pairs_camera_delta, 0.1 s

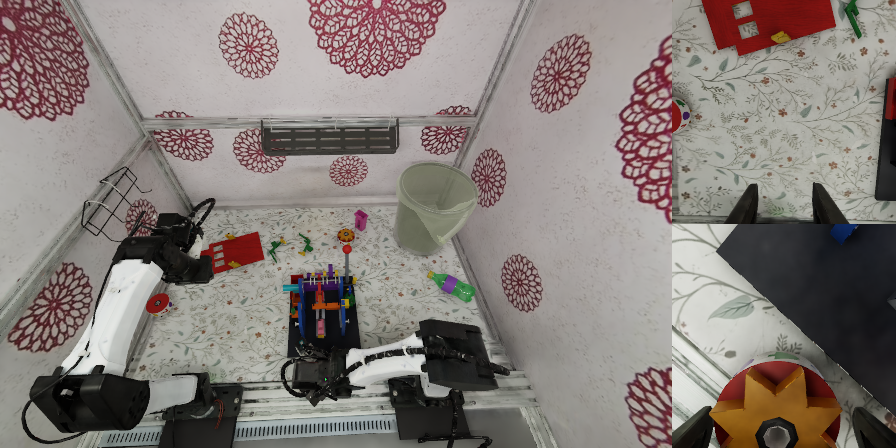R -42 431 762, -23 44 87, 70 -55 46, 94. L -368 145 734, -1 39 92, 100 -5 4, 34. Camera 884, 0 -65 -76

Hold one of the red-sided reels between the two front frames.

R: position x=-6 y=+3 z=+6 rotation rx=-0.2 ry=-0.9 rz=+0.2 grip=+1 | L: rotation rx=+0.0 ry=+0.0 rz=+0.1
